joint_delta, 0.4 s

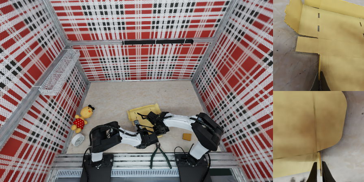R joints 49 95 52 -50 7 33, 177 -133 29, 4 -13 -99, 26 -96 14, 10. L joints -76 108 52 -22 -48 -91, 203 21 29, 75 6 -66, 26 -94 22, 2. Camera -123 35 884, 64 1 -77, 0 -100 -2

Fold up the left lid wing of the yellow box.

R498500500500493493519 L499499499501500504498
